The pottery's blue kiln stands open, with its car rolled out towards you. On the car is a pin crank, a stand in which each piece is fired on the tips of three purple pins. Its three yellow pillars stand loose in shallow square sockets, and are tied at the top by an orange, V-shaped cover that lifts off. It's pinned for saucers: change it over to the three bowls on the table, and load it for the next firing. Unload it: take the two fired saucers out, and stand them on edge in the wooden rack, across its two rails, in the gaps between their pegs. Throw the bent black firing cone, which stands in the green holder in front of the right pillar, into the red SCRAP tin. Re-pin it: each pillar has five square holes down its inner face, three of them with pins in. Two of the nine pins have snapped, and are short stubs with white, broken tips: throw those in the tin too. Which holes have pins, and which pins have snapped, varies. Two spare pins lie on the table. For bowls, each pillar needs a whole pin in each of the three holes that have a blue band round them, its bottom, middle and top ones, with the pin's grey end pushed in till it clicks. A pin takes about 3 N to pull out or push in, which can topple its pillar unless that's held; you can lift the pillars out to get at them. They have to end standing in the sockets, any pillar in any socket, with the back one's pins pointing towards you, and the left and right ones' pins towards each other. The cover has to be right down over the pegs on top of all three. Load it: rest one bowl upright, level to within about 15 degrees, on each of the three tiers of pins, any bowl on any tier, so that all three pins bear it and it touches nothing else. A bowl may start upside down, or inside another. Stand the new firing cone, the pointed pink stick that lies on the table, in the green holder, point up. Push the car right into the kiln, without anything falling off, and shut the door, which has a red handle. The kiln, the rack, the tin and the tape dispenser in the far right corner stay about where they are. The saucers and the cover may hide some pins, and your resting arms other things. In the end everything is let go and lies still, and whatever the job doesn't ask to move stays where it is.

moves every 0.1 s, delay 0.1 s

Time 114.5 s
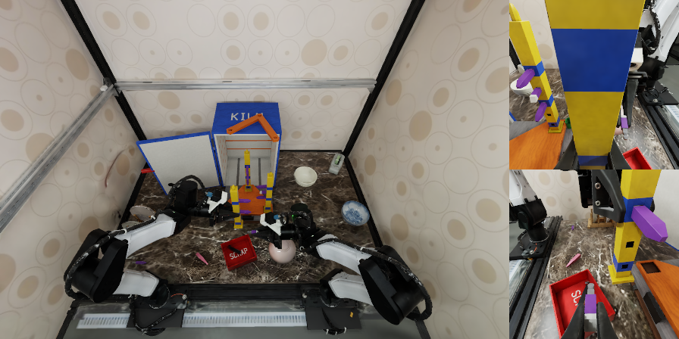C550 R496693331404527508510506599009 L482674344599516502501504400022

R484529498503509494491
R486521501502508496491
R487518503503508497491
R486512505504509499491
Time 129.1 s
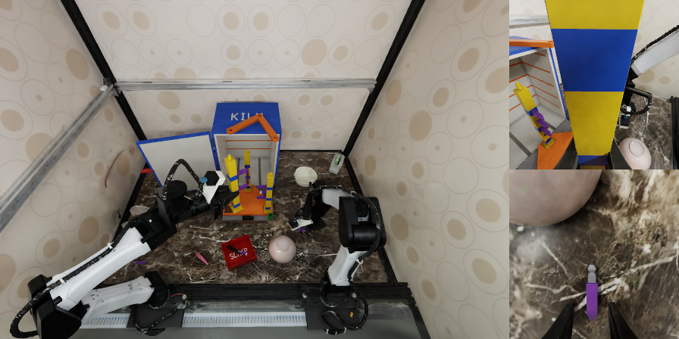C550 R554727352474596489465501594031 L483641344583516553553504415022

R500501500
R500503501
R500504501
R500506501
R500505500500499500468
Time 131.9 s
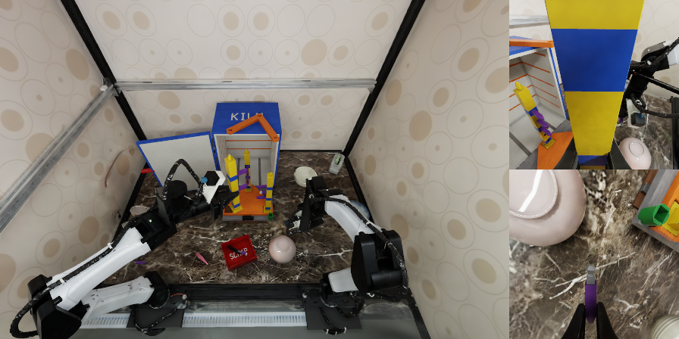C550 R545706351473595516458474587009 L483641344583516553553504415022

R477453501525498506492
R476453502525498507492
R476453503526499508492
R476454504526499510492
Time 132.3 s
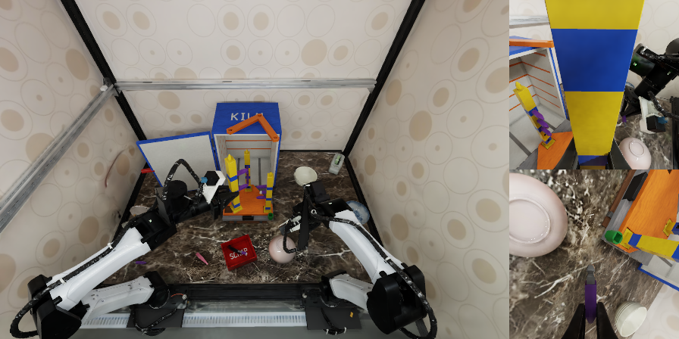C550 R537693349467588535454453575009 L483641344583516553553504415022

R477455505526499512492
R477456507526499514492
R476456508526499515492
R475454508527499516492
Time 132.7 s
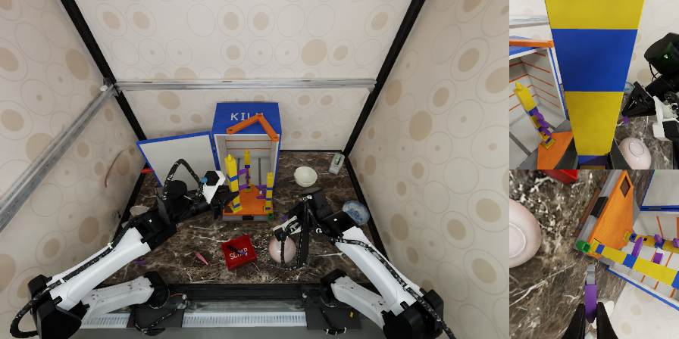C550 R529684347457575551456434561009 L483641344583516553553504415022

R474452508527499518492
R474449508527498520492
R475447508527498522492
R475444507526498524492
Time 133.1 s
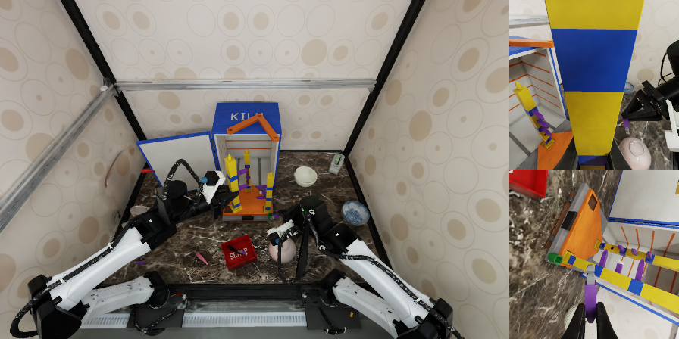C550 R521677347446557561463418544009 L483641344583516553553504415022

R474444507526497525492
R474443507526497526492
R473450510525497526492
R475454512523497525492
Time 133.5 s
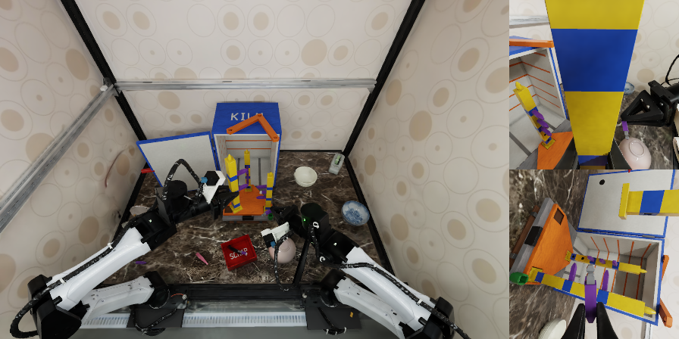C550 R512669346434535566476406526009 L483641344583516553553504415022

R480459512519498521492
R484460512517499519492
R486460509516499518492
R488465507514498517492
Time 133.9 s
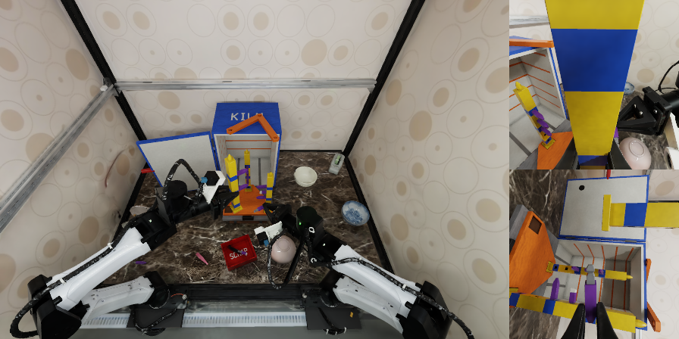C550 R506668350429521567486402516009 L483641344583516553553504415022

R491467505513498515492
R492468504512498514492
R492469504511498513492
R492469504511498514492
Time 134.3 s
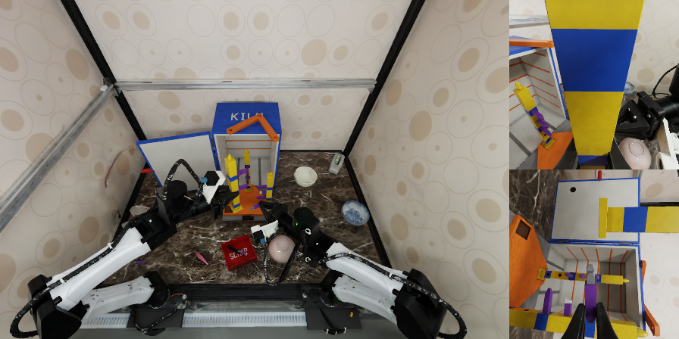C550 R503669352428515567491401512009 L483641344583516553553504415022

R493471502510498512492
R496472500509499511492
R498469499509499510492
R499470499508499509492
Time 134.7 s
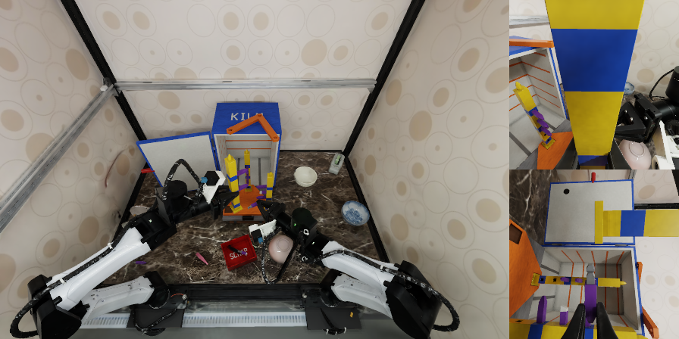C550 R501668353426509567496400509009 L483641344583516553553504415022

R500474500507499508492
R500476500506499507492
R500477500506500507492
R501477500506500507492
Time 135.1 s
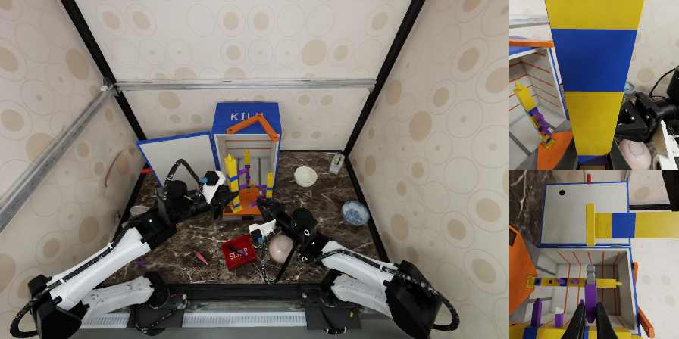C550 R500667353426507567497400507009 L483641344583516553553504415022

R501477500506500507492
R501477500506500507492
R501478500506500507492
R501478500506500506492
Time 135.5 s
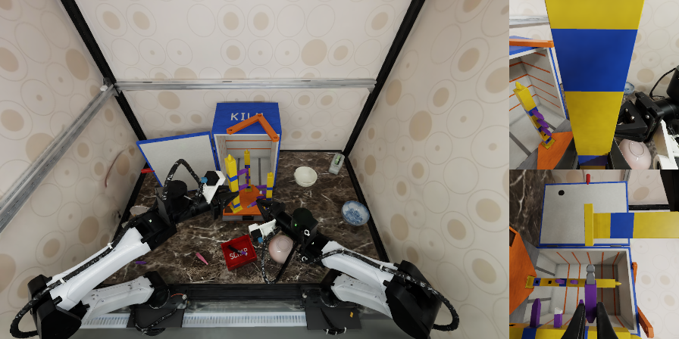C550 R500667353426507567497400507009 L483641344583516553553504415022

R501478500505500506492
R501478500506500506492
R501478500505500506492
R501478500505500506492
R501478500506500506492
R501478500506500506492
R501478500505500506492
R501478500505500506492
R501478500505500506492
R501478500505500506492
R501478500506500506492
R501478500505500506492
R501480500505500505492
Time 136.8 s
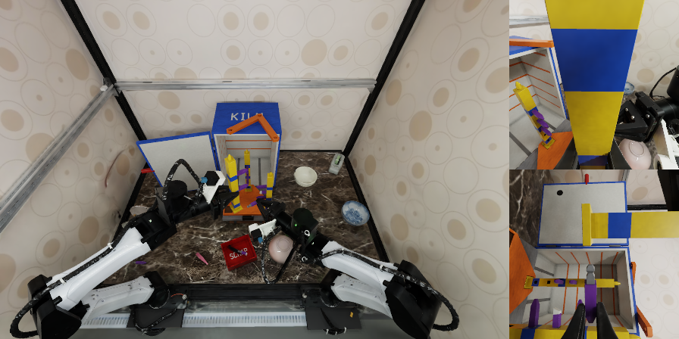C550 R500666353426505567498400506009 L483641344583516553553504415022

R501482500504500505492
R501483500504500505492
R501483500504500504492
R501484500504500504492
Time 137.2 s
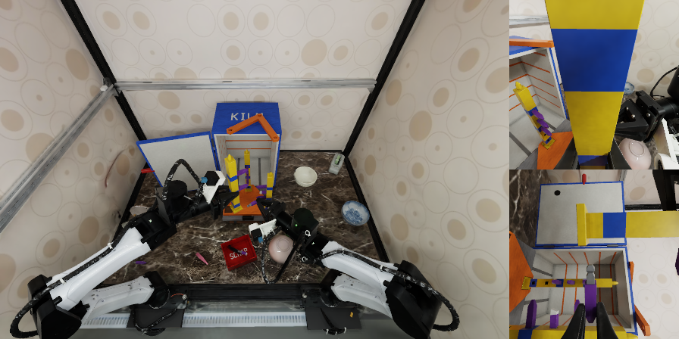C550 R500665353426504567499400506009 L483641344583516553553504415022

R501484500504500504492
R501484500504500504492
R497483505504500504492
R494482509504500504492
R492481512504501504492
R494478510505501504492
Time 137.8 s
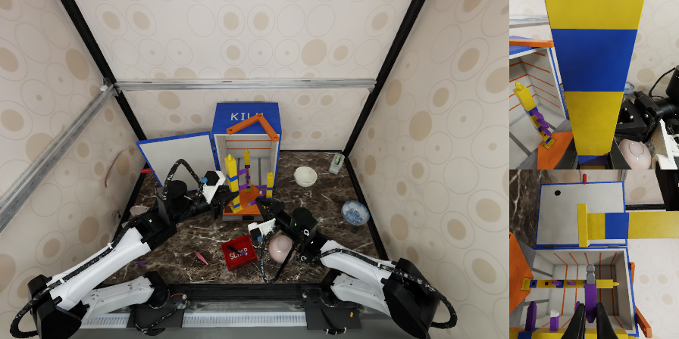C550 R500666354426505567499400506009 L483641344583516553553504415022

R495476507506501505492
R494477506505501505492
R493479506505501504492
R492480503505501504492
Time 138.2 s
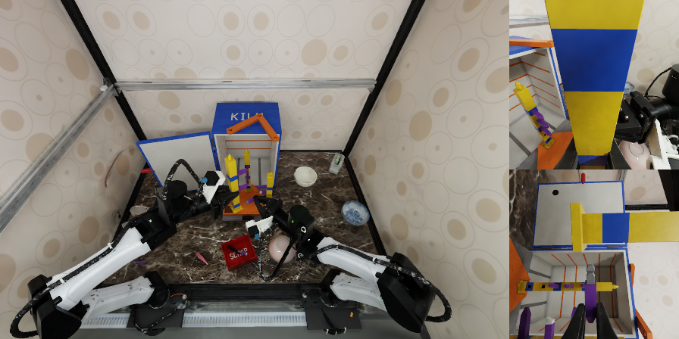C550 R497665356425504566499400506009 L483641344583516553553504415022

R493480500505501504492
R493481500504502504492
R496481502504502504492
R499481504504502504492
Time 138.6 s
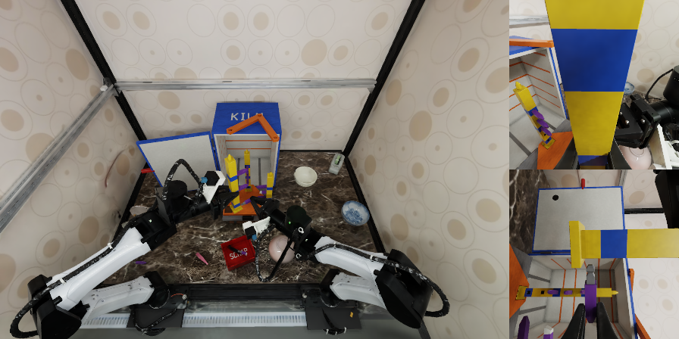C550 R494665354424504565499400505009 L483641344583516553553504415022

R501482505504503504492
R501482505504502504492
R501482505504502504492
R500482504504502504492
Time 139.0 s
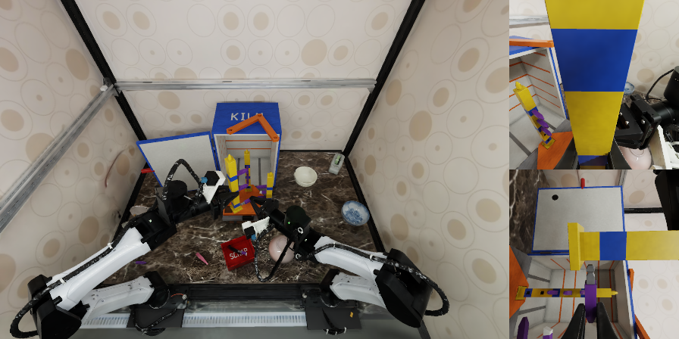C550 R494664354425504566499400505009 L483641344583516553553504415022

R500482504504502504492
R500482504504502504492
R500482504504502504492
R500482504504502504492
R500484503504501504492
R500488502503501503492
R500489502503501502492
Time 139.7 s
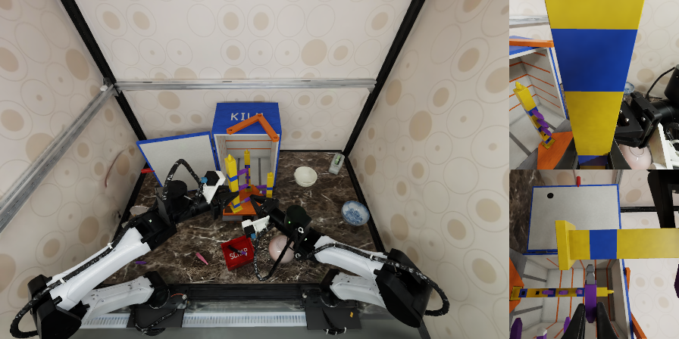C550 R494662355425502566501400504009 L483641344583516553553504415022

R500490502502501502492
R500490502
R500490502502501502492
R500490502502501502492
R500490502502501502492
R500490502
R500490502502501502492
R500492502
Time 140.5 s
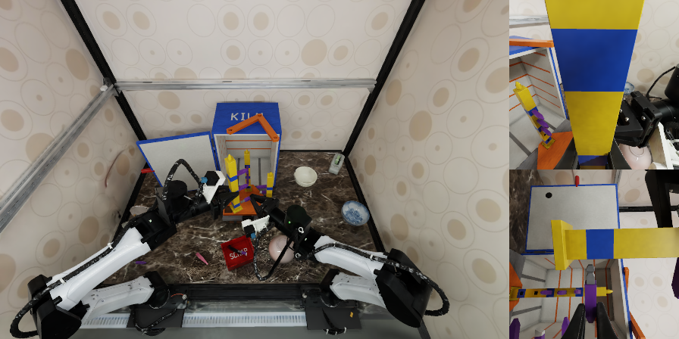C550 R494662355425501567502400503009 L483641344583516553553504415022

R500494501
R500497501
hold
hold
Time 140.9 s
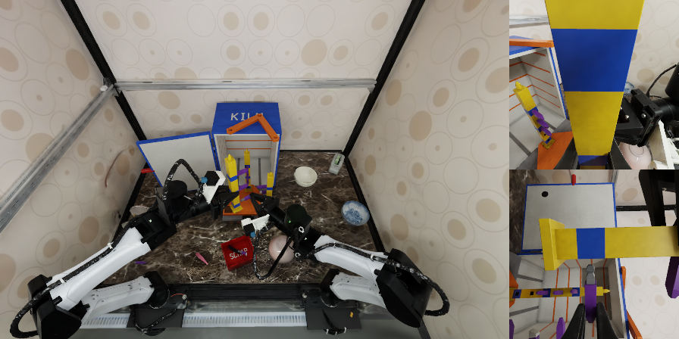C550 R494660356426499567503400502009 L483641344583516553553504415022

R499498500
R497498499
R496498498
R496498498
R498498500
hold
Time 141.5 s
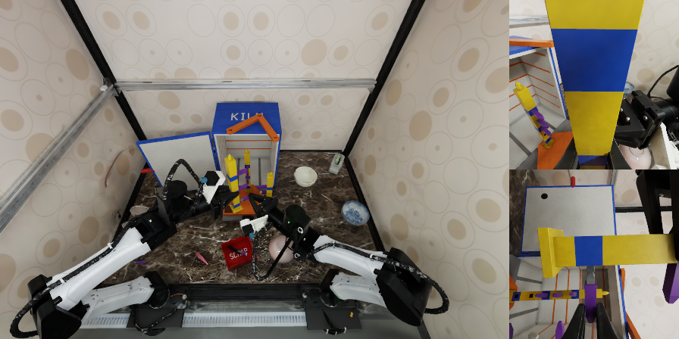C550 R493660355425499567503400502009 L483641344583516553553504415022

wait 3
R500501500501500500492
hold
hold
R500502500
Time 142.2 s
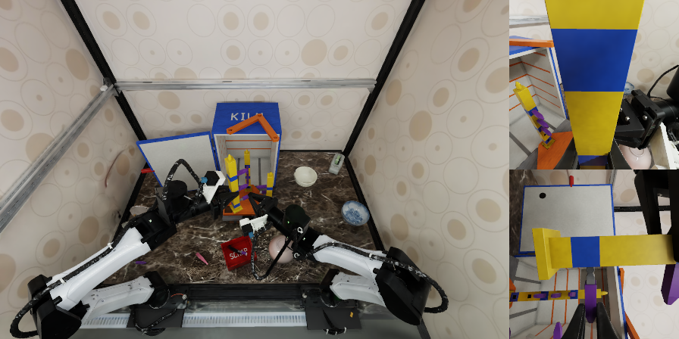C550 R493659355426498567503400501009 L483641344583516553553504415022

R500503500
R500504500
R500503499
R501503499
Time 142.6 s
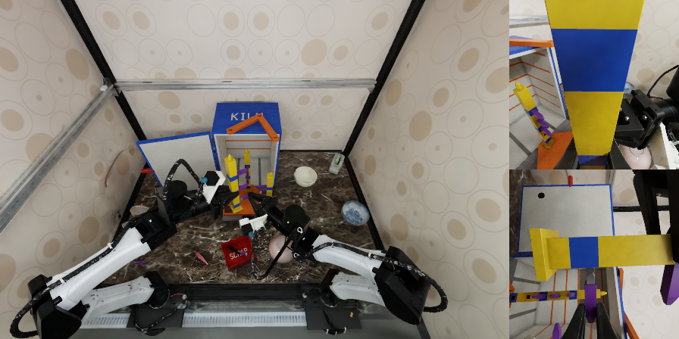C550 R493659355426498567504400501009 L483641344583516553553504415022

R501503499
R501503499
R501503499
R501503499
R501503499
R501503499
R501503499
R501503499
R501503499
R501503499
R501503499
R500502499
R500501499
hold
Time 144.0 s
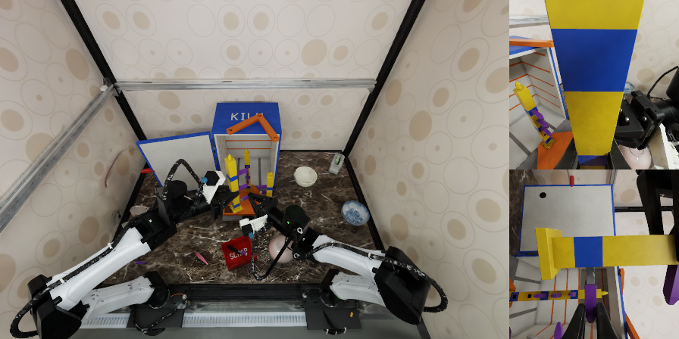C550 R493660355426498567503400501009 L483641344583516553553504415022

hold
R499500499
R498500498
R497500498
R496500498
R495500498
R494500497
R493500497
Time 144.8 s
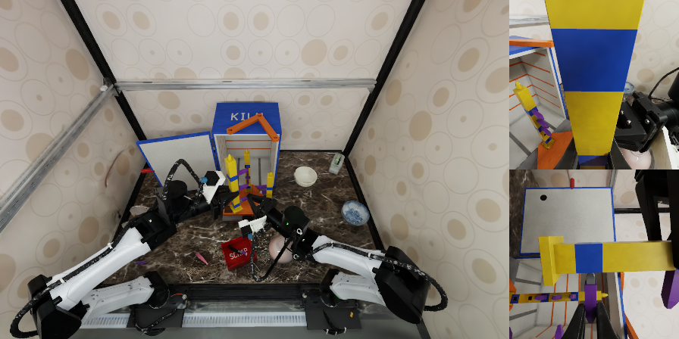C550 R492660354426498567503400501009 L483641344583516553553504415022

R491500496
R491500497
R490499497
R490498497
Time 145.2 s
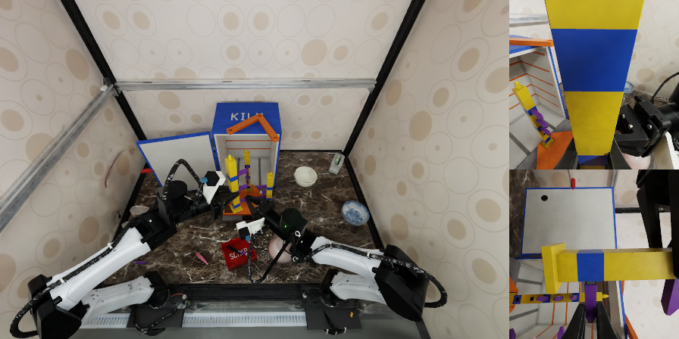C550 R491660353426499568503400501009 L483641343583517553553504415022

R489498496
R487497495 L500497500
R485496494 L500496500
R485495493 L500496500
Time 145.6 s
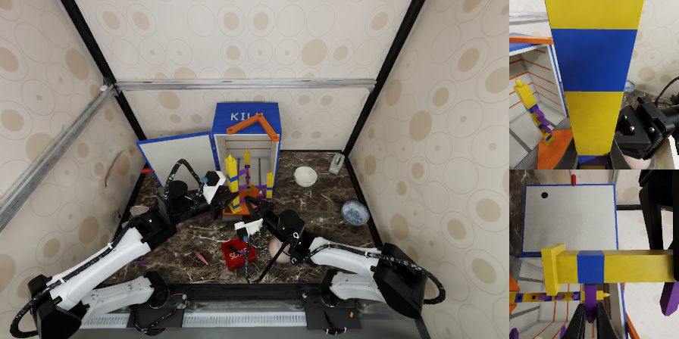C550 R490661353428499570502400501009 L483642344583518554554503416022

R486495494501497500492 L500495500
R489494496501497500492 L500495500
R489494496501496500492 L500495500
R489494496501496500492 L500495500
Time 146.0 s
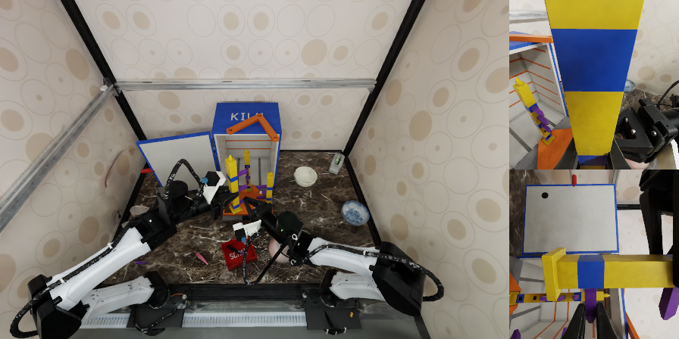C550 R489661352429499570502400501009 L483642344583518553554503416022

R489494496501496500492 L500495500
R489494496501496500492 L500495500
R489494496501496500492 L500495500
R489494496501496500492 L500495501
R490494496501496501492 L501495500
R491496495500495501492 L502497499
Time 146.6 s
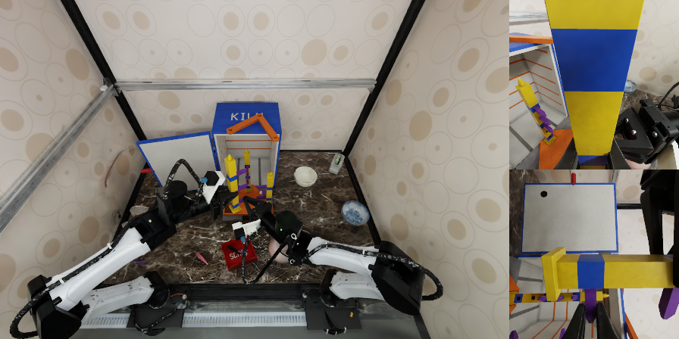C550 R489661353430499571502400501009 L482642344582518554555504416022

R492497494500495501492 L503497498
R492497493500495501492 L503497498
R492497493500495501492 L503497498
R494498495500496500492 L503498498
R497499497500498500492 L503498498
R499501499500499500492 L503498498
R500501500500500500492 L503497498
R500501500500500500518 L503498498
R499501500500500500518 L503498498
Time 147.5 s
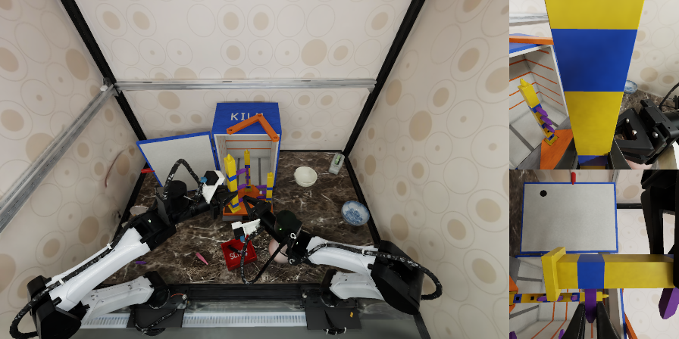C550 R489661353430499571502400500010 L482642344582518555555504417022

R500501500500500500514 L503498498
R503500504 L502502498
R505500505 L502504498
R505500505 L502504498
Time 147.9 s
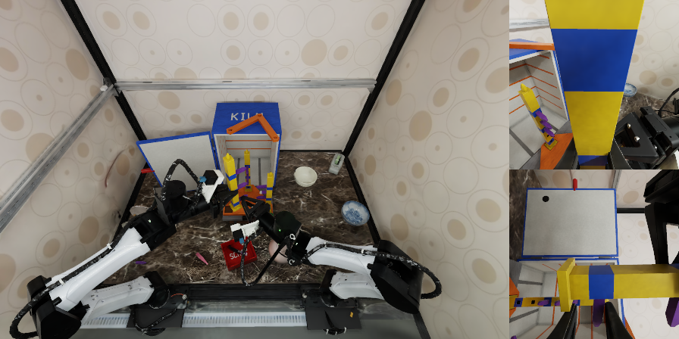C550 R487661351428500569501400500025 L482640344582515555555504416022

R505500505500503501500 L502504498
R505500505500503501500 L502504498
R505500506500503501500 L501504499
R505500505500503501500 L501504499
R505500505500503501500 L501504499
R505499505500503501500 L501503499
R505499505500503501500 L501503499
R505499505499503502500 L501503499
R505499505499503502500 L501503499
R505499505499503502500 L501503499
R505499505499503502500 L501503499
R505500505499503502500 L500503499
R505499505
R505499505
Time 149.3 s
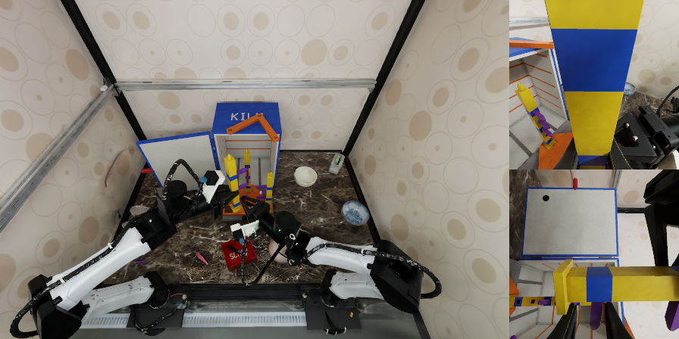C550 R487661352428500569501400500025 L483641344583516554554504416022

R505499504
R505500505
R505499504
R505499505
R505500505
R505500505
R504500504
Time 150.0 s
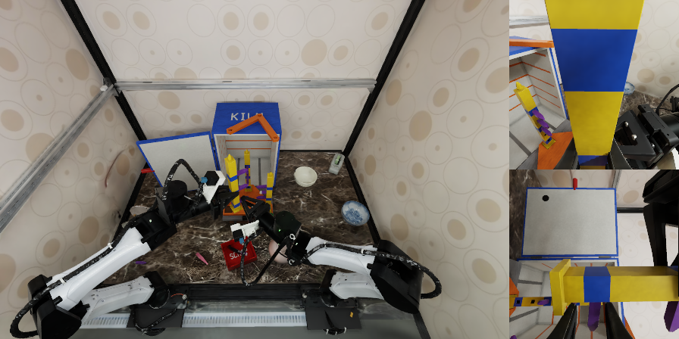C550 R487661352428499569501400500025 L483641344583516553553504415022

R505500504
R505500504
R505500504
R505500505
R513501496
R521503486498502501500 L499500502
R526508482494502503500 L497507506501503501490
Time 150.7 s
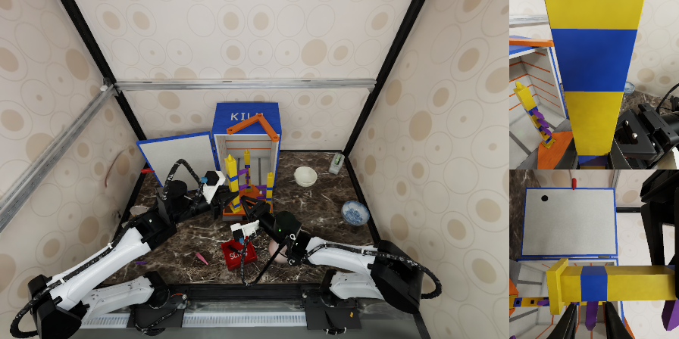C550 R488660351428498569502400500025 L483641344583517553553504415022

R525516483490502503500 L495513511502507502490
R519527491483502504500 L492524518503512504490
R514535496479502504500 L493531521505517505490
R510532499481502503500 L497524513505518504490
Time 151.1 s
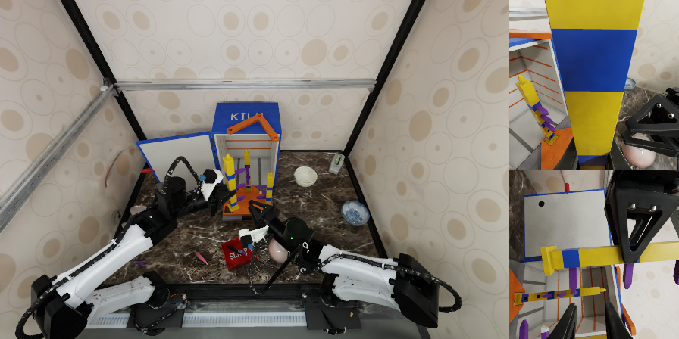C550 R493658346428496569509400504025 L480645347584519551551503414022

R510531500481502505500 L499522509507521503490
R511530501480502506500 L498520509509523503490
R511528500481502506500 L498518509510522502490
R511527500481502506500 L495522514509522503490
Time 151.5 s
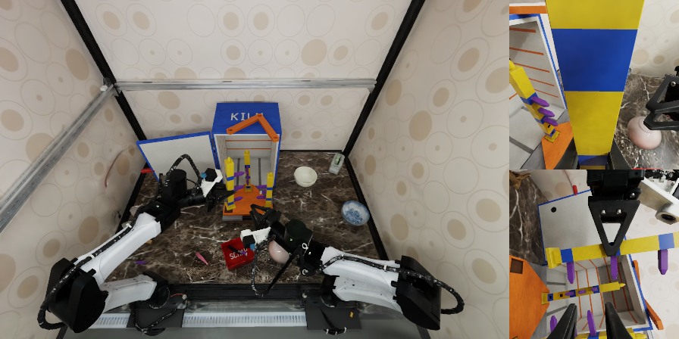C550 R495665344428504569516404522025 L476657356590524537537505407022

R511528500480502507500 L495518514511524502490
R510527500481502506500 L496511513511523501490
R510529499479502507500 L494517511509523502490
R511531499477503509500 L494524508507523502490
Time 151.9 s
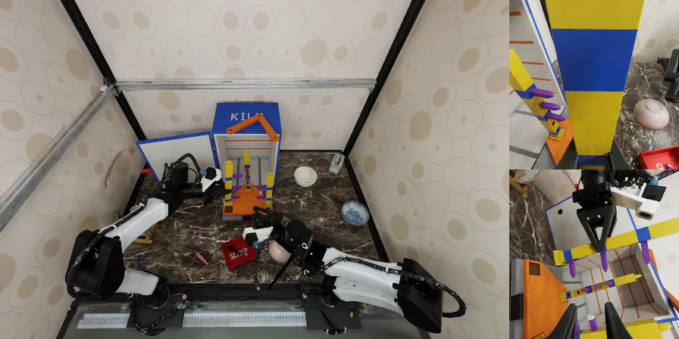C550 R496669344428509569525410537025 L473666364593527524521512403022

R512533499474504510500 L494527506505520502490
R512534499473504510500 L494530501503517501490
R512533498472504511500 L497526493501513499490
R513534497472505511500 L499521491500510498490
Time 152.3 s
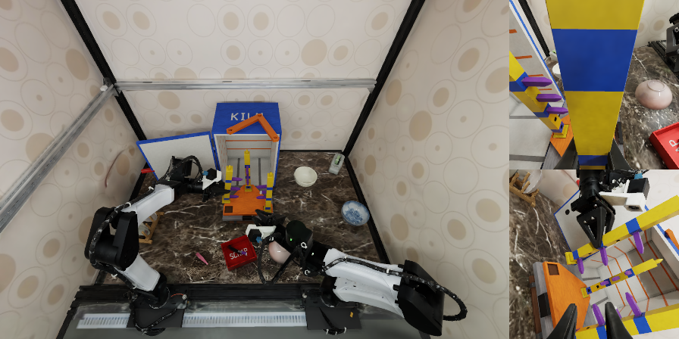C550 R498674344428514568534421552025 L471674369595530513508517402022

R512535497472505511500 L500519491500507497490
R512535497472505511500 L500521492498505497490
R512534497472506511500 L500526492497504497490
R512534496472507511500 L500527493497504496490
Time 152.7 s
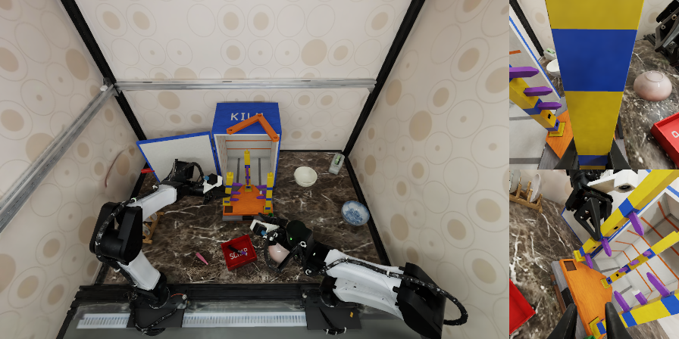C550 R500681344429522566546444569025 L471681369595531509502520402022

R512533495472507510500 L500518494497504496490
R513533496472508510500 L500509494498504496490
R513532496473508509500 L500502495498504496490
R512531496476507508500 L499501494498504496490
